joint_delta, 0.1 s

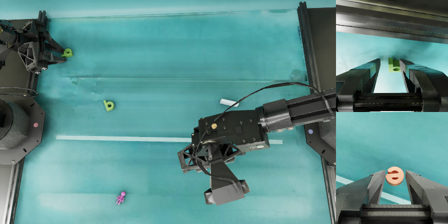R joints 8 20 13 14 67 -105, -95 -100 52, -20 -19 -96, -29 95 -12, 22. L joints 88 0 59 -56 35 -57, 235 357 15, 11 -48 -87, 98 21 1, 23. Camera -137 11 692, 27 1 -96, 0 -100 -1

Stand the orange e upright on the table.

R506520447432500556494 L500500500500500500499
